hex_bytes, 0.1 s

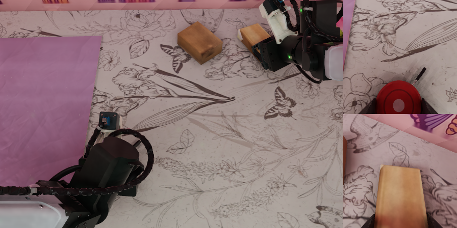R 187 678 601, -38 62 69, 87 -1 49, 53. L -129 675 320, 7 68 73, 99 0 -10, 50. Camera 703, -4 85 53, 100 4 0

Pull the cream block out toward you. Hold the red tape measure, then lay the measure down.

76178F7428008008008A786080A7AA7FB80B7FAE67
